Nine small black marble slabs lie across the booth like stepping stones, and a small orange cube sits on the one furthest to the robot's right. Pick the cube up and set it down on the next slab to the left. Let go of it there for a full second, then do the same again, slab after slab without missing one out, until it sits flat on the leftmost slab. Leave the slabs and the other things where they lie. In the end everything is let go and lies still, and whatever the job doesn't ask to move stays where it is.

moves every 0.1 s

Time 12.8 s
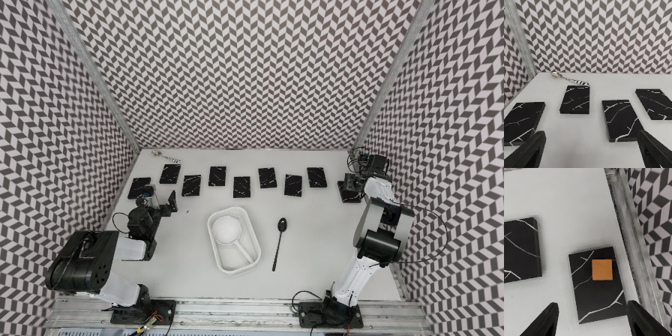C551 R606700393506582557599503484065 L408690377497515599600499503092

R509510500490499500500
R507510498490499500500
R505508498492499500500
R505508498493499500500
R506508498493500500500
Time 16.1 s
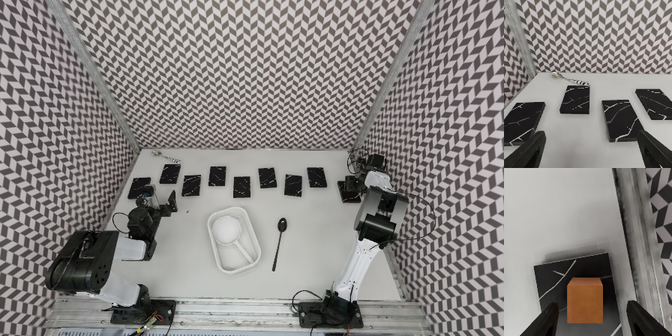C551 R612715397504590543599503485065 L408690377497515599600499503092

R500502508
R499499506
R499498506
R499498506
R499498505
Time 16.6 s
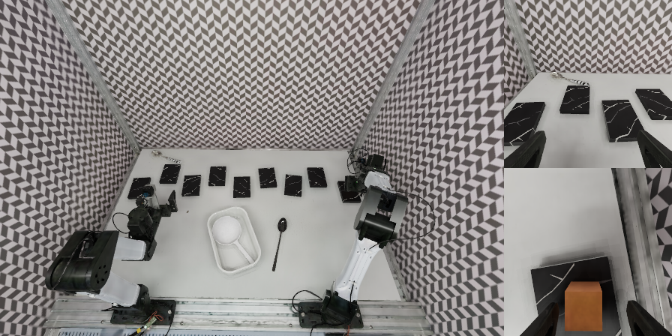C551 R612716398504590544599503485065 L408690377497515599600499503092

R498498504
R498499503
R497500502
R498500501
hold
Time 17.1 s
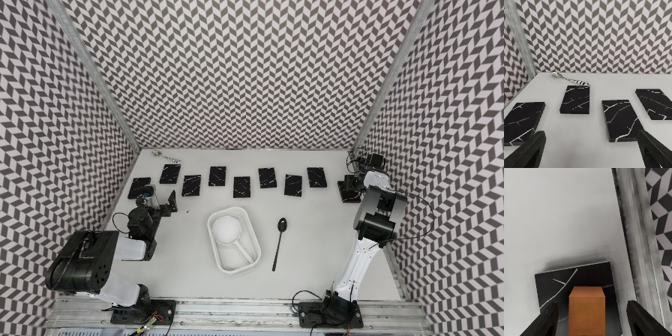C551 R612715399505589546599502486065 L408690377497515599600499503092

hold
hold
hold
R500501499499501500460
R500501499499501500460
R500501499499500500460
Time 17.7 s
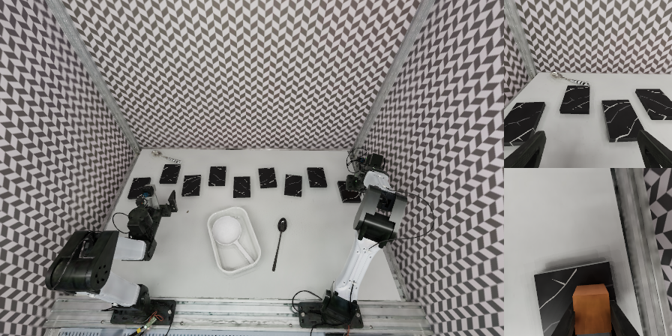C551 R612715399505589545599502485029 L408690377497515599600499503092

R500501499499500500471
R499501499500500500472
R499501499500500500472
hold
R495491501500499500490
R490481503500497500490
R477475508500495500490
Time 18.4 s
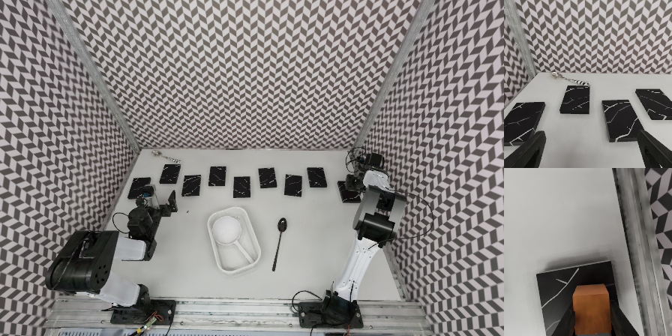C551 R611715400505589544599501486029 L408690377497515599600499503092

R468472514500492500490
R466473514501492500490
R464478514501492500490
R464485512500492500490
R465488512500493500490
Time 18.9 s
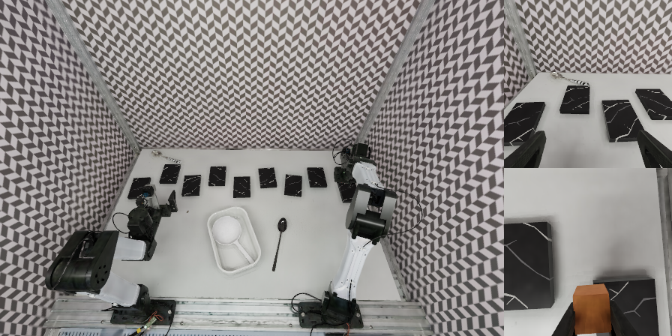C551 R596708407500589545600501498029 L408690377497515599600499503092

R463493514500493500490
R463500515500493501490
R466506513499493501490
R472510510499494501490
R479510508499495500490
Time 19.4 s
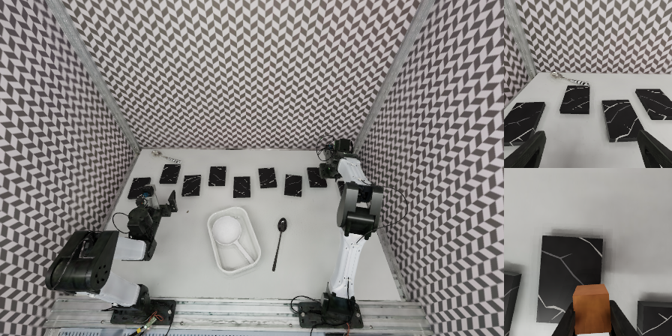C551 R581709413494589544600502508028 L408690377497515599600499503092

R485508508500496500490
R489505508
R492504507501498500490
R494503507502498500490
R496504507503498500490
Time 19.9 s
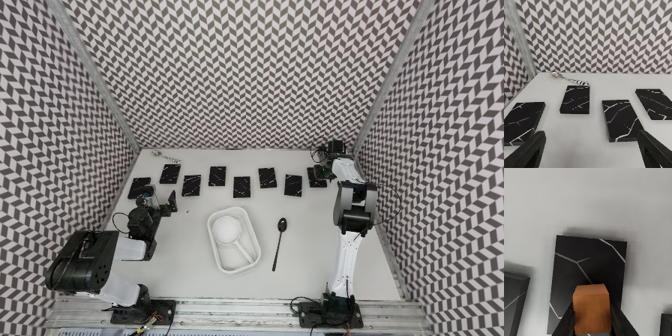C551 R577713414493590542599503512028 L408690377497515599600499503092

R496504507503498500490
R497504507503498500490
R498507504
R498509503
R499507502
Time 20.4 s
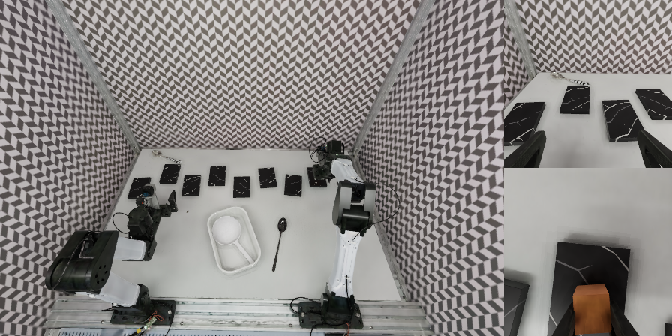C551 R576714416493589544599502512028 L408690377497515599600499503092

R499506501
R499505500
R499504500
R499505499
R499505499
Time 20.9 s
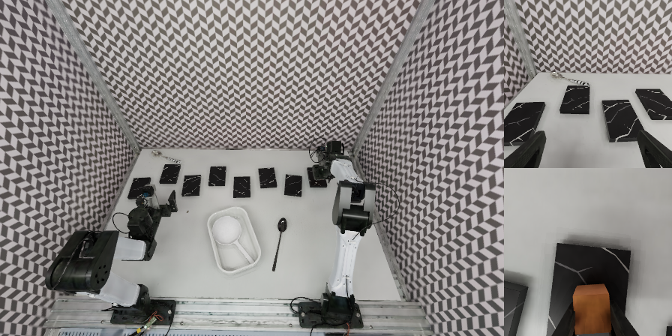C551 R576715416493589545599502512028 L408690377497515599600499503092

R499504499
hold
hold
R499501499
R499501498
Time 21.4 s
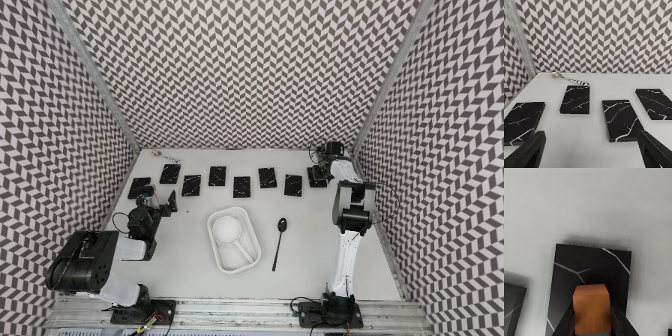C551 R576715416493589545599502513028 L408690377497515599600499503092

R499501498
R499501498
R499501498
R499501498
R499501498
R499501498
R499501498
R499501498
R499501498
R499501498
R500501498
R500501498
R499501498
R499501498
R500501499499500500526
R500500500500500500526
R500500500500500500523
R501496505
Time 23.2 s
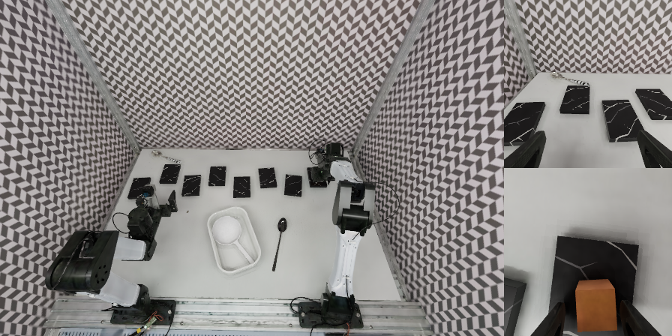C551 R576717415492590543599503513052 L408690377497515599600499503092

R502494506503500499500
R502494507503500499500
R502494507503500499500
R502494506503500499500
R502494506503500499500
R502494506503500499500
R502494506
R502494506
R502495506
R502495505
R502495505
R501496504
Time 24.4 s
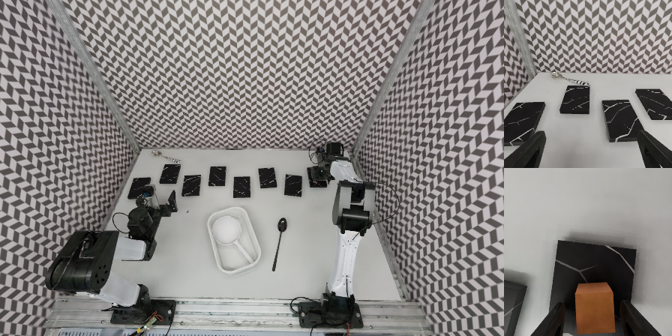C551 R576716416492589545599502514053 L408690377497515599600499503092

R501497502
hold
hold
hold
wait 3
R500501499499501500460
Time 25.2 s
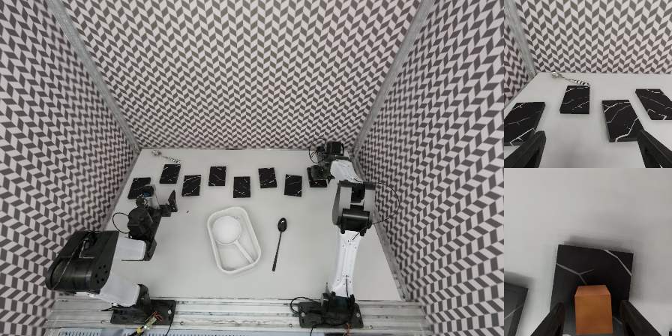C551 R576715416492588546599502514044 L408690377497515599600499503092

R500501499499501500460
R500501499499501500465
R500501499499500500473
R499501499499500500473
R499501499500500500473
R496492498500499500490
R493483497500498500490
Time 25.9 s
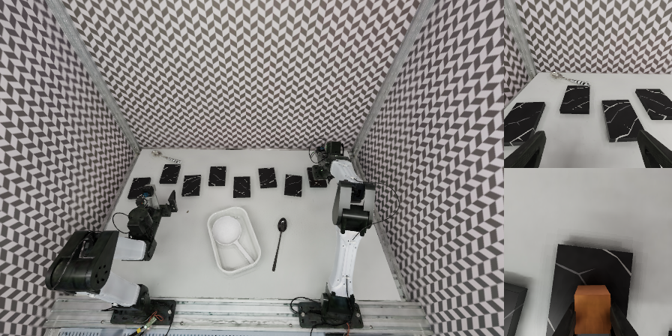C551 R576715416492589546599501514028 L408690377497515599600499503092

R481476491499495500490
R471469487500493500490
R472468488501494500490
R468470485502493500490
R467477481502493500490
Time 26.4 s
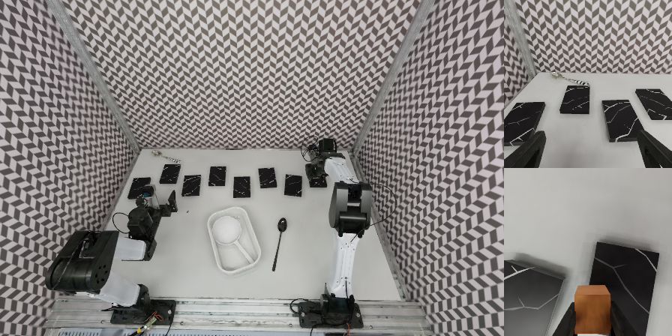C551 R565710413489589543598502521028 L408690377497515599600499503092

R472485480500494500490
R469490482501493500490
R470492486503493500490
R473493486503494500490
R477494491504495500490
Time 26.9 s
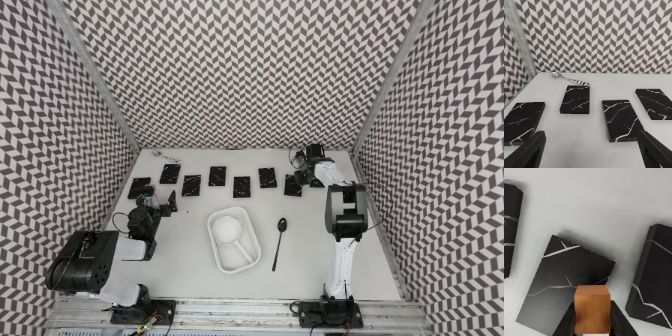C551 R552712406485591538595503530028 L408690377497515599600499503092

R483493496505496501490
R488493498506497501490
R491492499506498501490
R492491500506498501490
R493491502506498501490
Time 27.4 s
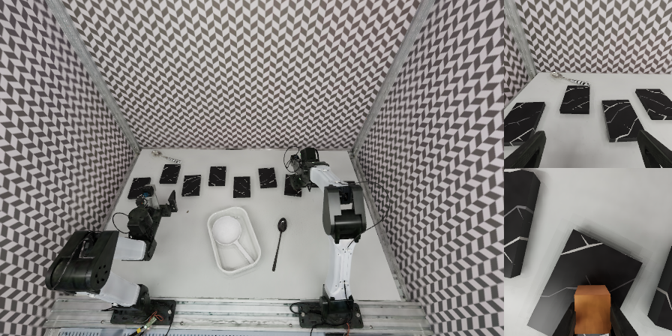C551 R548715404484591539594503533028 L408690377497515599600499503092

R494494501505498501490
R495496500504498501490
R496496498503498500490
R496498497
R497500496
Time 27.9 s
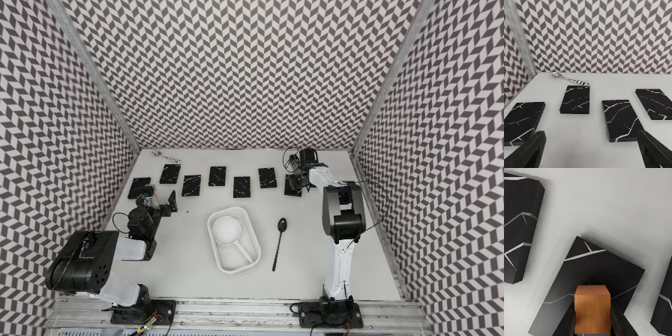C551 R547715405483589542594502534028 L408690377497515599600499503092

R498500496
R498500495
R499500494
R499500494
R499500494
